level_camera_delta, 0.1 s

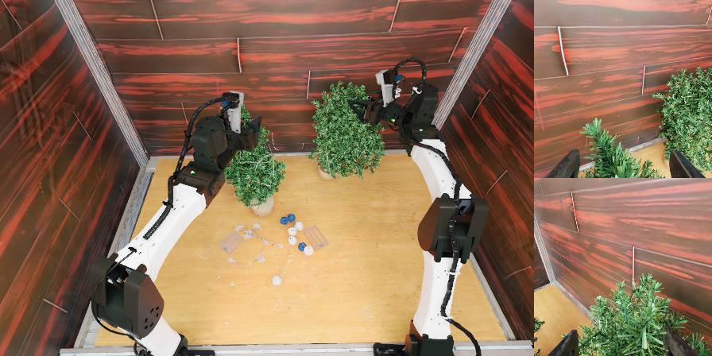R 261 509 743, -70 3 71, 71 2 70, 65. L -65 465 609, 36 2 93, 93 0 -36, 62. Camera 879, -2 76 65, 100 3 0

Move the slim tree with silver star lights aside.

R500492499500500500459 L498504501499498501459
